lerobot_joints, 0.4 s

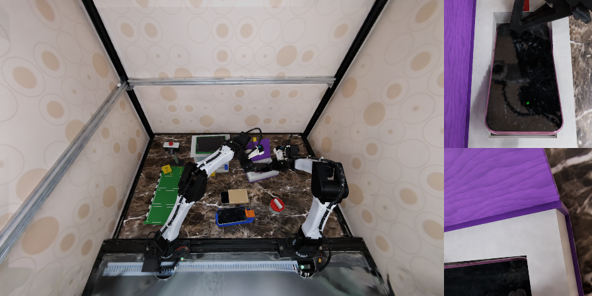R joints -2 113 65 -13 -26 5, 446 -247 31, 46 43 -78, 11 -89 -43, 0. L joints -40 136 123 -47 19 29, 406 -110 117, 16 -56 -82, -96 -27 0, 94. Camera -130 60 887, 64 -1 -76, -1 -100 0
{"right_j1.pos": -2.2, "right_j2.pos": 113.0, "right_j3.pos": 65.3, "right_j4.pos": -12.8, "right_j5.pos": -26.3, "right_j6.pos": 4.9, "right_grip.pos": 0, "left_j1.pos": -39.6, "left_j2.pos": 135.8, "left_j3.pos": 123.1, "left_j4.pos": -47.3, "left_j5.pos": 19.0, "left_j6.pos": 29.1, "left_grip.pos": 100}

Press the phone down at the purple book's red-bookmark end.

{"right_j1.pos": -2.4, "right_j2.pos": 113.0, "right_j3.pos": 65.3, "right_j4.pos": -13.1, "right_j5.pos": -26.4, "right_j6.pos": 4.9, "right_grip.pos": 0, "left_j1.pos": -40.4, "left_j2.pos": 139.0, "left_j3.pos": 125.3, "left_j4.pos": -46.0, "left_j5.pos": 18.7, "left_j6.pos": 28.4, "left_grip.pos": 100}
